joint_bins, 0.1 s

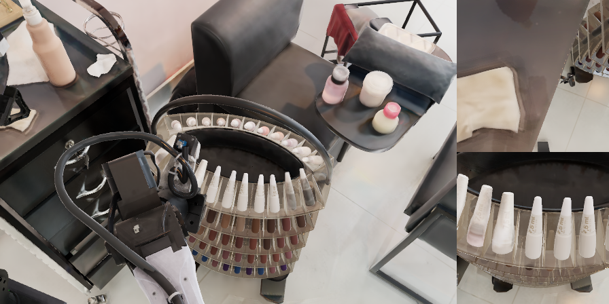R joints 45 71 62 -47 29 33, 277 -66 903, 70 2 -71, 4 -100 1, 23. L joints 13 78 99 -85 5 11, 278 280 996, 45 1 -89, 2 -100 0, 92. Camera 6 -242 1522, 51 19 -84, 35 -94 0

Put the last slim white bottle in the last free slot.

done
